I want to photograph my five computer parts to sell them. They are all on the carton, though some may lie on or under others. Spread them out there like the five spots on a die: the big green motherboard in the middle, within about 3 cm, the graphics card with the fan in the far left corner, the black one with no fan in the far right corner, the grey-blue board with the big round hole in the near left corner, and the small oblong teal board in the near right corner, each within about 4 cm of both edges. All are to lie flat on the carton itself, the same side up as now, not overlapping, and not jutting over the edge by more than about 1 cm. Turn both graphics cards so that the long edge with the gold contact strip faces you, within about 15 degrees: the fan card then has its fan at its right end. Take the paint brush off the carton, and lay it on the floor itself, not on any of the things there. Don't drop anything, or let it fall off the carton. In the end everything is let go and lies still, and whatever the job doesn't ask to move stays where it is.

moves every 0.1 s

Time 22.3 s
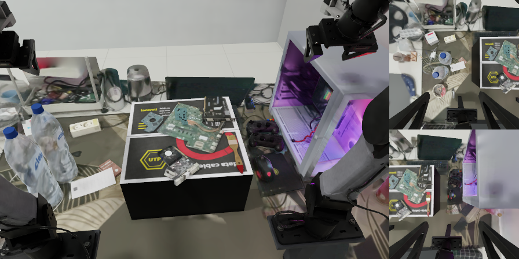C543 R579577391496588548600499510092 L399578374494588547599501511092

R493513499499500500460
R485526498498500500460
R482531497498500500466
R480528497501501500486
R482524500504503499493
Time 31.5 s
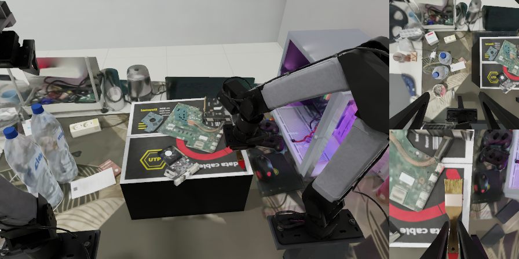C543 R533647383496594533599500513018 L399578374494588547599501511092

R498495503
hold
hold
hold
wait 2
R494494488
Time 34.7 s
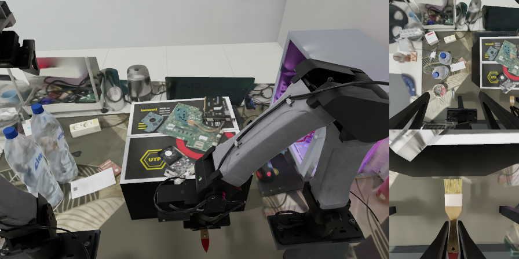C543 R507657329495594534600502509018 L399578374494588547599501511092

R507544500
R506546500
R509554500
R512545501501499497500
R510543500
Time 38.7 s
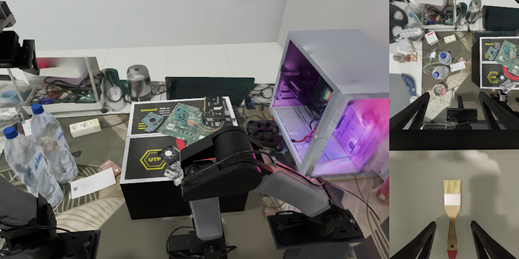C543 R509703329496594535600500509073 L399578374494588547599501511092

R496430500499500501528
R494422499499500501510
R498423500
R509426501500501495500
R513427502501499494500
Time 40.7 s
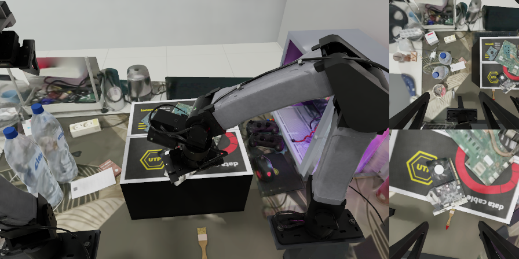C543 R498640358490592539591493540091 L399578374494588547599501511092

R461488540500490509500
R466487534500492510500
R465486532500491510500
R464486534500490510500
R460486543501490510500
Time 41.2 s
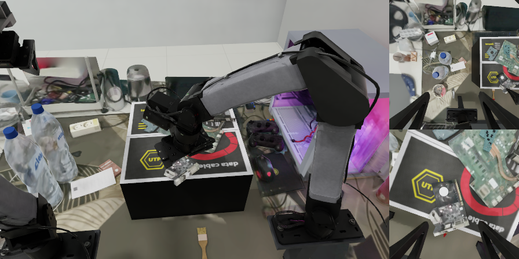C543 R491640370487592538588493548091 L399578374494588547599501511092

R466486535501492510500
R466485534501491510500
R464485536501490510500
R460485545502490510500
R467485536502492510500
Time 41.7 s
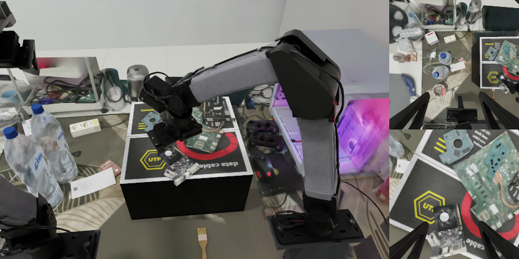C543 R484641384483591537583494555091 L399578374494588547599501511092

R468485536502492510500
R466485537501491510500
R462485546502490511500
R471486537501492510500
R473488535501491509500
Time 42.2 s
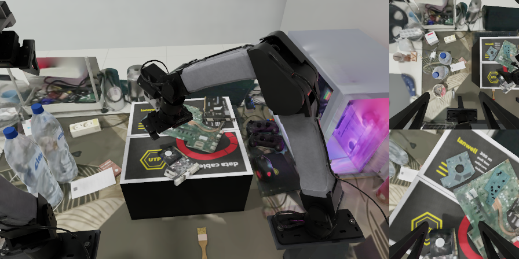C543 R477641396478591536578495562091 L399578374494588547599501511092

R469488537501490510500
R464489544502490510500
R474490535501492509500
R477493532501492508500
R477495530500491507500
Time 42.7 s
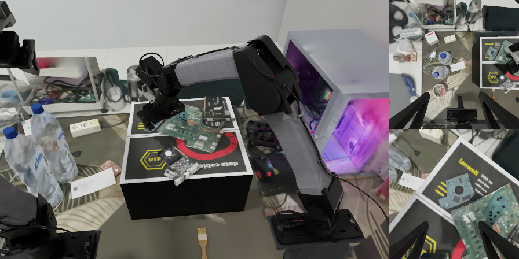C543 R470643408472589536573495569091 L399578374494588547599501511092

R474495533501491508500
R478496530500492508500
R485493521500494507500
R485492518500495507500
R485492516500496507500
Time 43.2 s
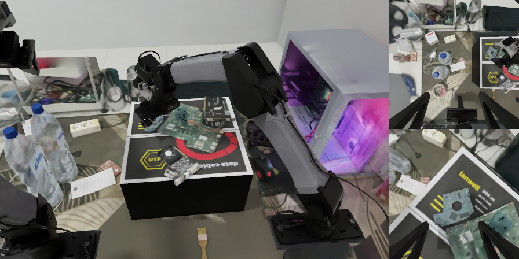C543 R465646416469589534568495573091 L399578374494588547599501511092

R484492517500497508500
R487494517500497507500
R488493516499498507500
R488492516500498508500
R488491516500498508500
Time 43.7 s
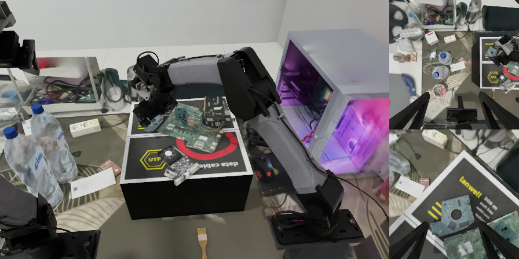C543 R463648419469589533566496575091 L399579374494588547599501511092

R488491515500498508500
R488489514500498508500
R490488511500498508500
R491488510500499507500
R491487509500499507500
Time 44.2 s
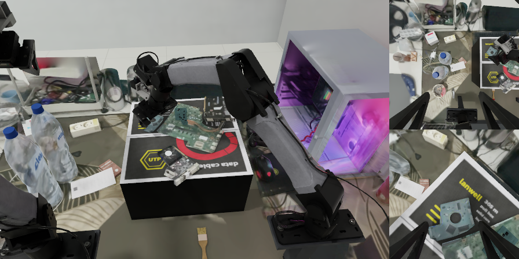C543 R463649420468589533566496575091 L399579374494588547599501511092

R491487510500499507500
R491487510500499508500
R492489509500499507500
R495493506500500505500
R495495503501500503500
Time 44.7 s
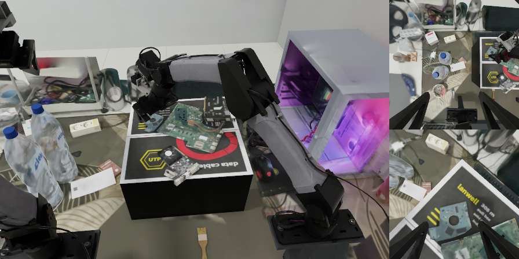C543 R462647422464588532565500576091 L399579374494588547599501511092

R495497501
R495498501
R496498501
R496499500
R498500500
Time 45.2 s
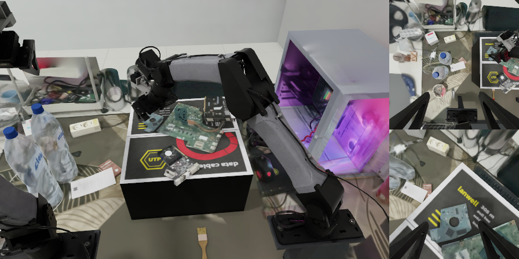C543 R461646423462587533565500576091 L399579374494588547599501511092

hold
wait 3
R500507499
R500512499
R500516499
R501518498
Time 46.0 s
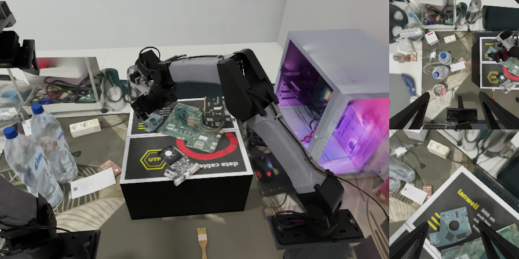C543 R459647424461585534565500576091 L399579374494588547599501511092

R503518496
R504520495
R505520494498500498500
R505521494498500498500
R505521494498500498500
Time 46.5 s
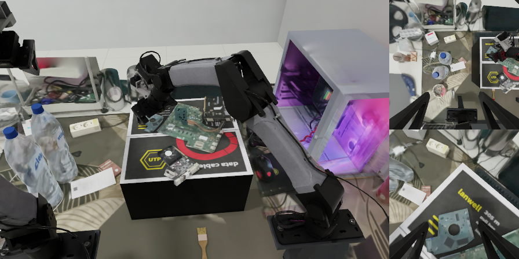C543 R459650424461585534565500576091 L399579374494588547599501511092

R504517495498500498500
R504513495
R505511495498500498500
R505510495498500498500
R505510494498500498500
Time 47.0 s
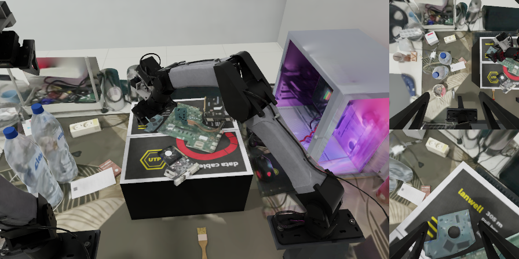C543 R459651424460585534565500576091 L399579374494588547599501511092

R505510494498500498500
R504508495498500498500
R502504497
R502503497
R502503497
R502503497
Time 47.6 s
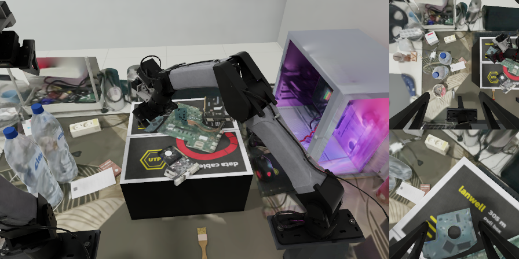C543 R460653424461586534565500576091 L399579374494588547599501511092

R502503497
R502503497
R502503497
R502502497
R503503497
R503503497
R503503497499500499495
R502503497499500498495
R502502497499500498492
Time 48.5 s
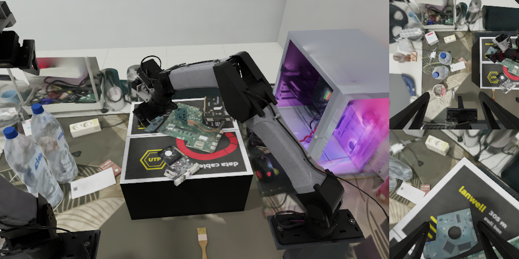C543 R460653424460585534565501576087 L399579374494588547599501511092

R503502497499500498492
R502502497499500498492
R502502498499500498492
R502501498499500499492
R502501499499500499492
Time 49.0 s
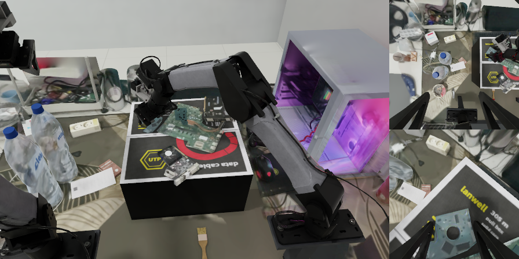C543 R459653423460586533565501576072 L399579374494588547599501511092

R503501500499500499492
R503501501499500499492
R503501501499500499492
R503501501499500499492
R503501501500500499495
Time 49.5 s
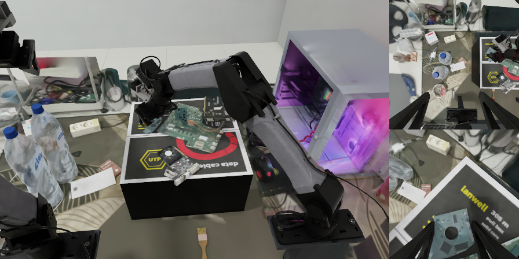C543 R459653423460586533565501576067 L399579374494588547599501511092

R503501501500500499506
R503496501
R503492501
R503484501
R503476501
R501477502
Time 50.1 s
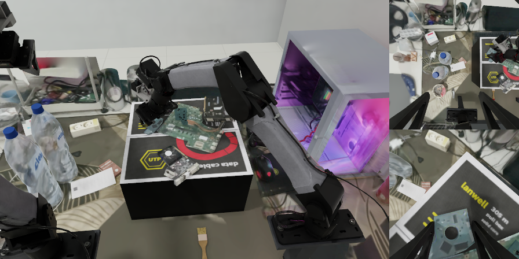C543 R461653421463588531565501576067 L399579374494588547599501511092

R498477505
R495477508503501504500
R494477509504501504500
R493477509504501505500
R493477510504500505500
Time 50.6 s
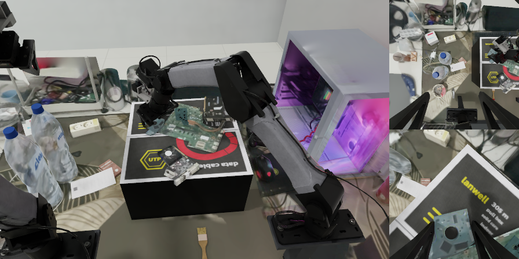C543 R462653420466589529565501576067 L399579374494588547599501511092

R492477510505500505500
R491478509505500505500
R491481508505500505500
R492483508505500505500
R493485507504500504500
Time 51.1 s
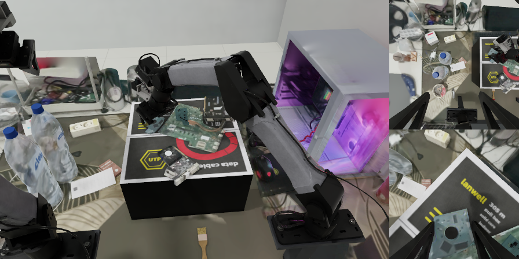C543 R462652421465589529565501576067 L399579374494588547599501511092

R493486507504500504500
R494486507504500504500
R495489505503500503500
R497491503502500502500
R498494501
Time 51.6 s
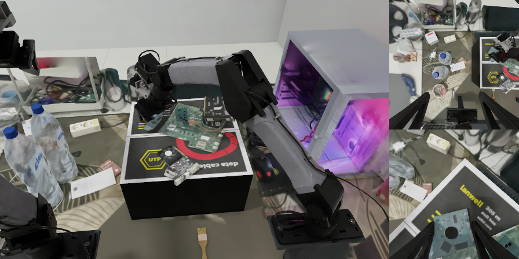C543 R460649422463587532565501576067 L399579374494588547599501511092

R499497501
hold
hold
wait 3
R499492487500496500500
R498482475500493500500
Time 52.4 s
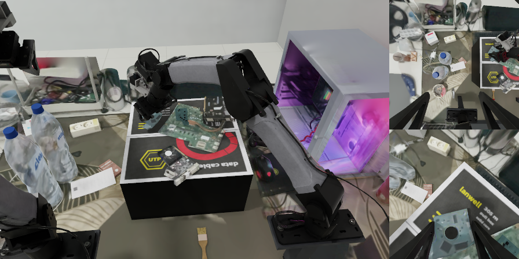C543 R460646422462586532565500576067 L399579374494588547599501511092

R497484461500487500500
R494494449499483499500
R493509448498481498500
R493520447496480497500
R494522447496479497500
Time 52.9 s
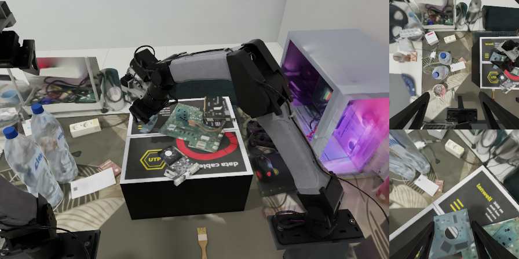C543 R458640408457586528551498586067 L399579374494588547599501511092

R495518450496481498500
R494512448497480500500
R492509447498479501500
R493510449497480500500
R493514449497480500500
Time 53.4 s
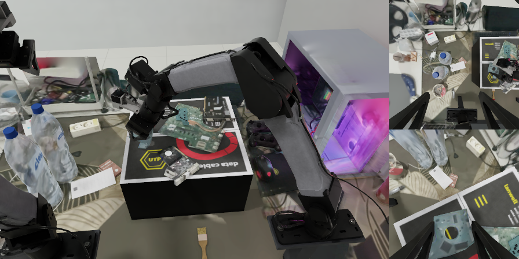C543 R456640392452586519532498595067 L399579374494588547599501511092

R495518450497481499500
R499521452496482498500
R499518462496485498500
R500521471496490499500
R502523477496493499500
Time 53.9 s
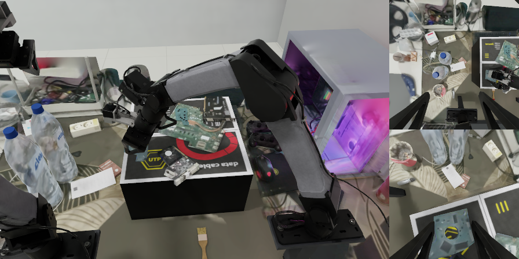C543 R454643381450586512518497598067 L399579374494588547599501511092

R504527479496495499500
R503526479496495498500
R503524480496496499500
R503524482496496499500
R505526483496496498500
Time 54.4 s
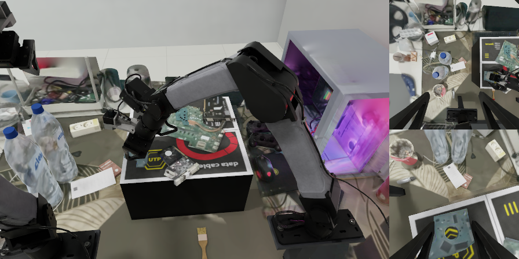C543 R454646379449585511517497599067 L399579374494588547599501511092

R505526485495497497500
R504527485495497497500
R505527485495497497500
R506527484495497496500
R507528483494497495500
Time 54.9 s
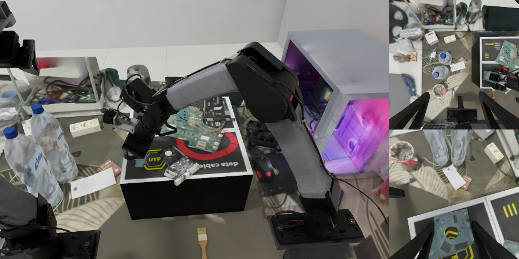C543 R453646379447584512517496598067 L399579374494588547599501511092

R508528483494497495500
R508528484494497495500
R509528484494497495500
R508526485495497495500
R505521489496498496500
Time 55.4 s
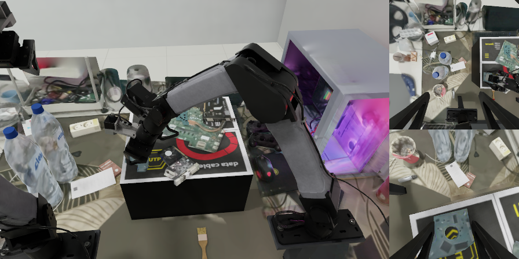C543 R454649376449585509515499599067 L399579374494588547599501511092

R503516494497499497500
R503512498
R502506500
R501502501
hold
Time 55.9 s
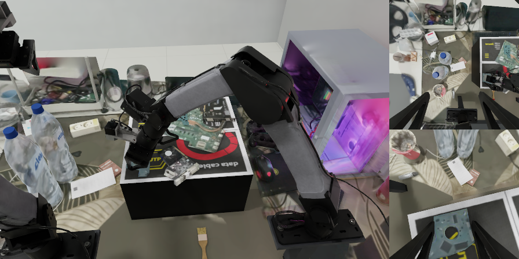C543 R454653375450587507514500599067 L399579374494588547599501511092

hold
R500495502501500501518 L500500500500500500491
R499490502501500502518 L500500500500500500491
R497478503503500505512 L500500500500500500495
R495465504504500507500
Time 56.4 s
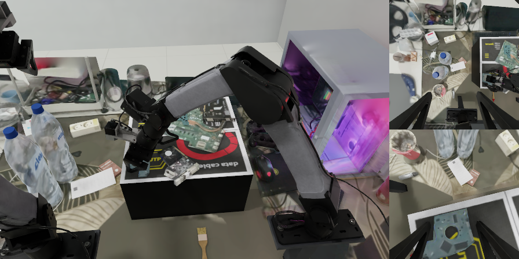C543 R454653375450587507514500599084 L399579374494588547599501511084

R494454505505500509500 L512509500500497500500
R492442506506500511500 L523519501501495500500
R492438506507500512500 L528523501501493500500
R508445508505503509500 L526520502504489501500
R525455509504506506500 L523517505507485502500
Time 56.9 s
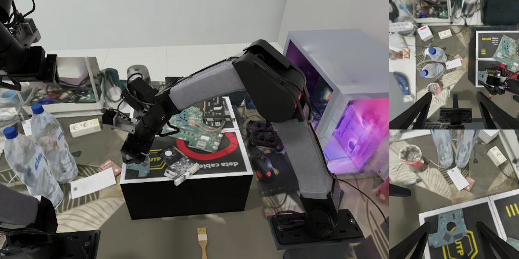C543 R454643375445583510514498599084 L411588374495590543599500511084

R537464510502509503500 L524519505507484502500
R542466514502511502500 L523519506507484501500
R544466519502513502500 L521518507507483501500
R547467518502514502500 L521518507507483501500
R535472514502511501500 L512510507507485501500
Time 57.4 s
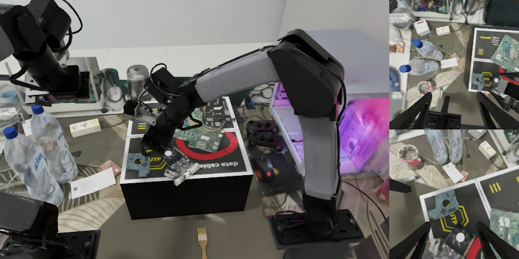C543 R469636377445582514523499597084 L425598374490589543598501521084

R536474513502511500500 L513511507507485501500
R540476512502512499500 L516515507507485502500
R551477513501514498500 L524523505505486502500
R541477512501512499500 L515518506504488502500
R540476512501512499500 L513518507505486502500
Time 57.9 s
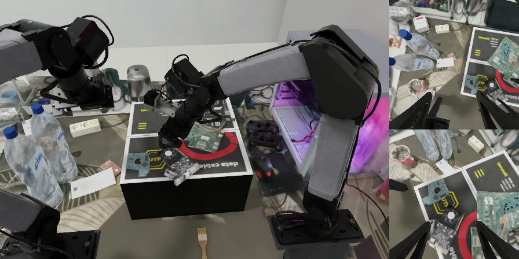C543 R481632381447583519532498595084 L434605375485588545595501530084

R542478510501512499500 L516519507505486502500
R551480510500514498500 L524525505505486502500
R542481509501512498500 L516519505504488502500
R541480509501512498500 L514519505505488502500
R544481508500512498500 L516519505505487502500
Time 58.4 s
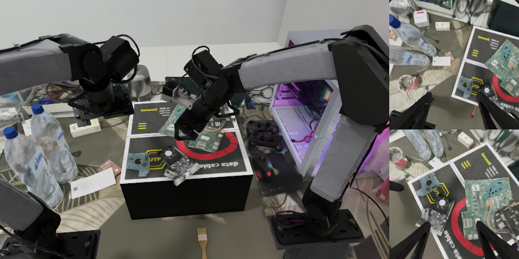C543 R494628384451584524542499591084 L444613376480587545592500540084

R553482508499513497500 L524525504504487503500
R543483507500511498500 L516520503503489503500
R541483504500510498500 L515518504504489503500
R543484502499509497500 L517516505506488502500
R552483504499511497500 L524521505506488503500
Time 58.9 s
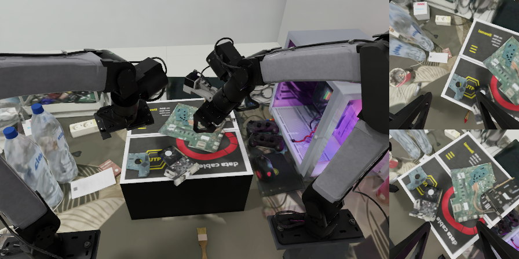C543 R509624388456585529554499584084 L454623375475587543587502548084

R541484502500508498500 L518515505505490503500
R540485499499507498500 L519511507506490502500
R542487498498507498500 L522509509507489501500
R550485500498509497500 L528515508507489502500
R539486498499506498500 L519512506506491503500
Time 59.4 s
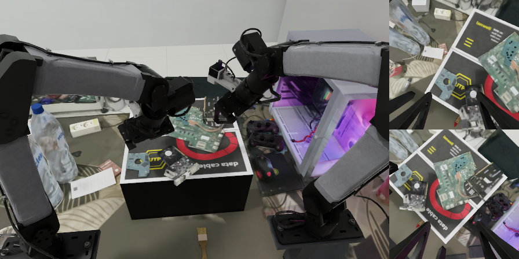C543 R524620392461586533565500576084 L465632376471586542583501556084

R537486495499505498500 L519512505505491503500
R538485496499505499500 L520511505506490503500
R543483498499507499500 L524513505505490504500
R536482497500506499500 L516513501503492505500
R528483495500503499500 L508509500503493506500
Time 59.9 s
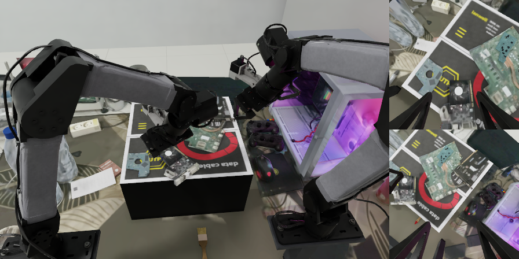C543 R537619393466588534572501570084 L477639378469585542577496564084

R524482496500502499500 L503505499502494506500
R522480498501503500500 L502504499502495507500
R519478499503502500500 L499504498501496508500
R515477499503502501500 L496504497500497509500
R513477499503501501500 L494503497500498509500
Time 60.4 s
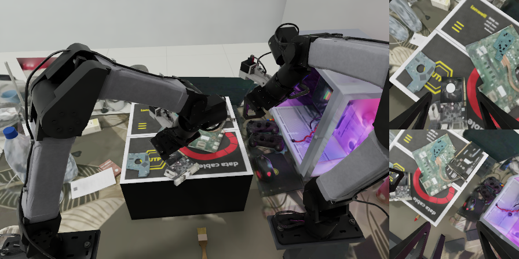C543 R544619394469589532574502567084 L482642379469585542574493567084

R513477499504501501500 L494502497500498510500
R512478499504501500500 L494502496500498510500
R512479498504502500500 L494502497500498510500
R510479498504501500500 L491502496500499510500
R508478499504501500500 L489500496500499510500
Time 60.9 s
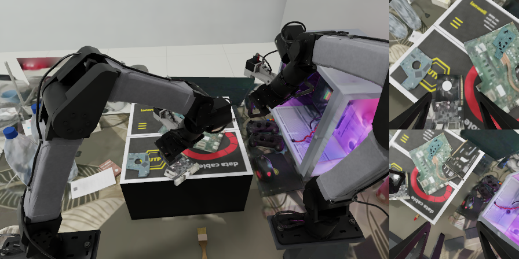C543 R547618394469590532576502566084 L485643379468585542573493568084

R506478499504501501500 L488499496500500510500
R505479498504500501500 L488498497500500510500
R505481498504500501500 L487498497500500510500
R504481498504500500500 L487498497500500509500
R504481498504501500500 L487499497500500509500
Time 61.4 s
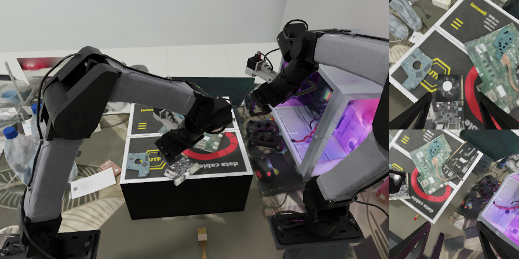C543 R548616394469589533575502566084 L484643379467584542573494569084

R503483498504501500500 L488499496499500509500
R503490498 L491499497499500507500
R503498498 L494499497499500505500
R502502500 L496498498
L498499499
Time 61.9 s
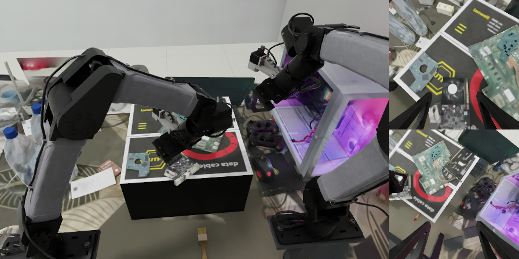C543 R549613393469588536576500565084 L482643378461582542573500569084

hold
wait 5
L502508500
L502514501
L503519501
L503520501
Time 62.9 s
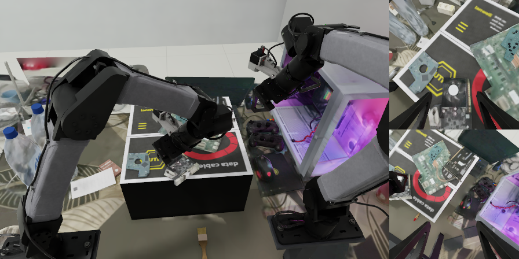C543 R549613393469588536576500565084 L481645378459582541573502569084

L504518501
L502517501
L501517500
L500518499
L500518499
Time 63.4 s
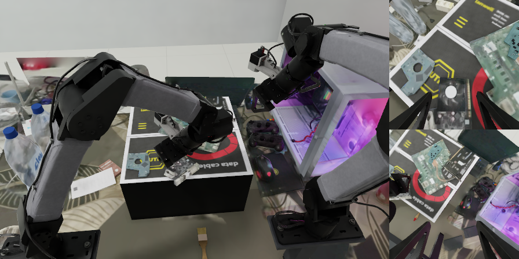C543 R549613394469588536576500565084 L482649379460582541573501569084

L500516499
L500513499
L500511499
L499509499
L499509498
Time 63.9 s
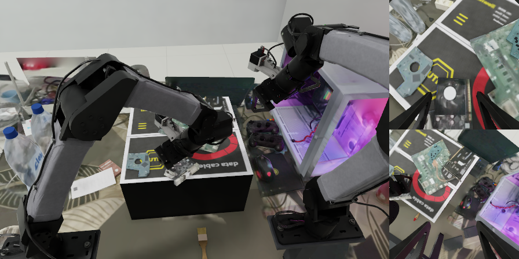C543 R549613394469588536576500565084 L482650379460582542573500569084

L499509498
L499509498
L499507499
L501504500
L501502500
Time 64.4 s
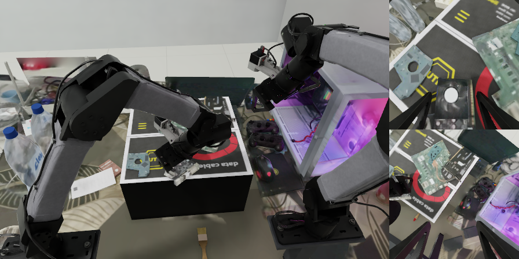C543 R549613394469588536576500565084 L482652379461582542573500569084

hold
hold
hold
L500500499500500499491
L499500499500500500491
L501500500500500499482
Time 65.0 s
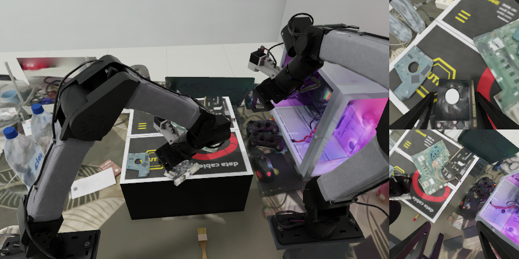C543 R549613394469588536576500565084 L481653379460581542573501568072

L503499500500500498482
L503499500500500498482
L502499499499500499482
L502499499499500499491
L501499499499500499491
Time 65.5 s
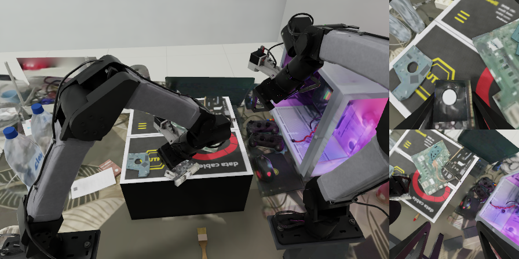C543 R549613394469588536576500565084 L482653379460581543573500568062

L501493499499500499491
L502486499
L501475499
L501464499
L501465500
L499466501
